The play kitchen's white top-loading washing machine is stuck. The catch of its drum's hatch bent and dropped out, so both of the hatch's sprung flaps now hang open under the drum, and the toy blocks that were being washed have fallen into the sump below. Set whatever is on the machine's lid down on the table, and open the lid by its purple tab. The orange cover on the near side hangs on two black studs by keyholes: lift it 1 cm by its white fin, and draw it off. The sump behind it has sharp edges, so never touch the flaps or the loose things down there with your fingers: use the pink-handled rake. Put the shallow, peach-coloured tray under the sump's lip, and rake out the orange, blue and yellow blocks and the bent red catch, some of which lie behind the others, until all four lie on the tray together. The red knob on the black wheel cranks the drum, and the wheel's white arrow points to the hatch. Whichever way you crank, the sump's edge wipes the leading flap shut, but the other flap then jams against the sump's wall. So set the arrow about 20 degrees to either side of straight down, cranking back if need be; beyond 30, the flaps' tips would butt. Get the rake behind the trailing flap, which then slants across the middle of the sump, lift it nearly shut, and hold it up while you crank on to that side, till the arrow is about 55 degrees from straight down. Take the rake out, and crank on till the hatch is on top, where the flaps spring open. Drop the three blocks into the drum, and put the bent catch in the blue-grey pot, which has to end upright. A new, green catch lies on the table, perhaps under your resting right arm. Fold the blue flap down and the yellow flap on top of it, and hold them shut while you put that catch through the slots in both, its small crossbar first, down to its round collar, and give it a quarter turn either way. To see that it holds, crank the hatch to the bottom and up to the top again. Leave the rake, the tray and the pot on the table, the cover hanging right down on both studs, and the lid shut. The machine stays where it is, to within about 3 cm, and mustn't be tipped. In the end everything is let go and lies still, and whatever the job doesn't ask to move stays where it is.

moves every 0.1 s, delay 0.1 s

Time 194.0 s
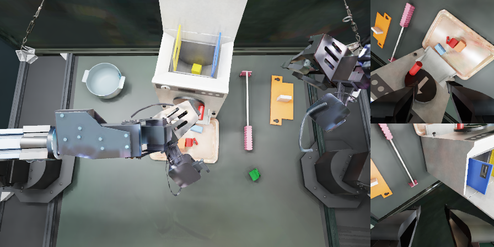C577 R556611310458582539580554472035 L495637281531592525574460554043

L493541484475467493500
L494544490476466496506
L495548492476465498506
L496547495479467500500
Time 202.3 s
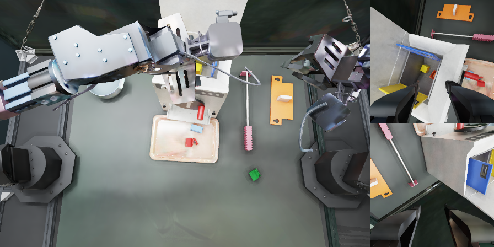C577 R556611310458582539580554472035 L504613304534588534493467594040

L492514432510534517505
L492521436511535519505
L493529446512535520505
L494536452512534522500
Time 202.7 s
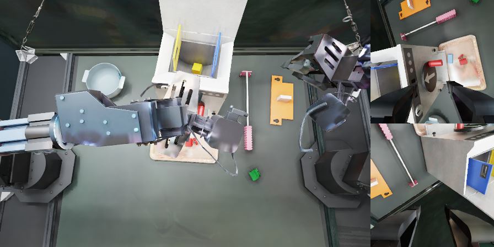C577 R556611310458582539580554472035 L501621282527591532542459581045

L497548463512532525500
L498556471512531527500
L499563484512529528500
L500567492511527529500
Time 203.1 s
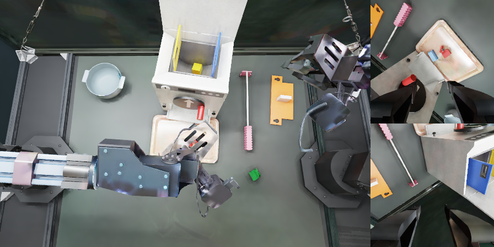C577 R556611310458582539580554472035 L501640272510592538580470552047

L502565501510522527506
L503559506508518525506
L505541506506513517500
L505527506504508511500
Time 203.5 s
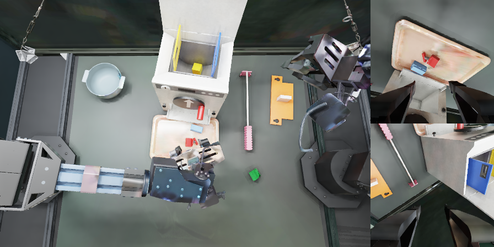C577 R556611310458582539580554472035 L500663274491588546596495528052

L505510503502504504500
L504500501
L503495500
L503495499
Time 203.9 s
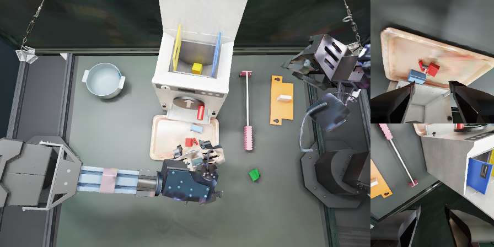C577 R556611310458582539580554472035 L501666275489587548597499525052

L503495499
L503494499
L503495499
L504494499
L504494499
L504494499
L503495499
L502496499
L503495499
L503499500
L503501501
L503508504
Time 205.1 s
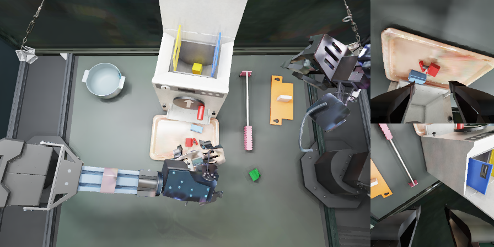C577 R556611310458582539580554472035 L501667275489587548597499525052

L501515506
L500519508
L499520509
L498517508
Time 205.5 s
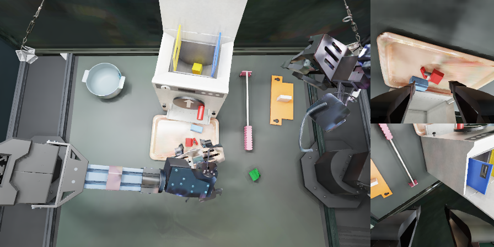C577 R556611310458582539580554472035 L502673277490587548597498524052

L498513508
L498508506
L498505504
L499502502500499500460
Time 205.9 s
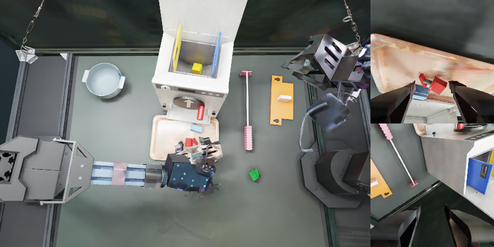C577 R556611310458582539580554472035 L501678279490587548597498524052

L499500501500499500460
L499498500501500500462
L499498501501500500464
L499499500500500500464
